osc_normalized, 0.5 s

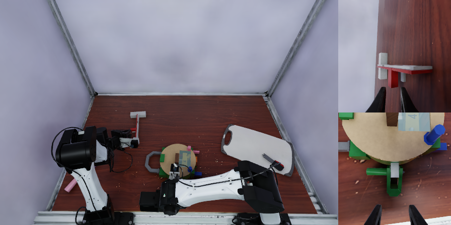R 103 40 72, 49 -8 -87, -9 -100 5, 35. L 408 279 48, 79 -47 -39, -46 -5 -88, 23. Camera -155 47 862, 66 2 -75, 1 -100 -2

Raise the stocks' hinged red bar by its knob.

[0.000, 0.000, 0.000, 0.000, 0.000, 0.000, 0.29, -0.002, -0.001, -0.001, 0.001, -0.006, -0.003, 0.54]
